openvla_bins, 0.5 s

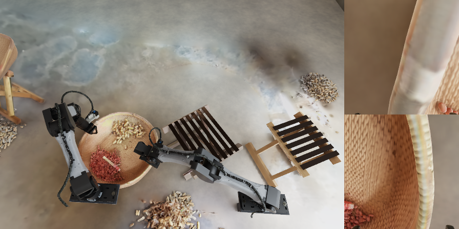R -132 264 1066, -24 35 91, 87 50 3, 71. L -535 106 1224, 15 46 87, 87 36 -34, 73. Camera 1202, 1 -51 -86

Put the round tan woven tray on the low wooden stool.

130 149 162 128 129 128 191 127 126 125 128 128 128 191
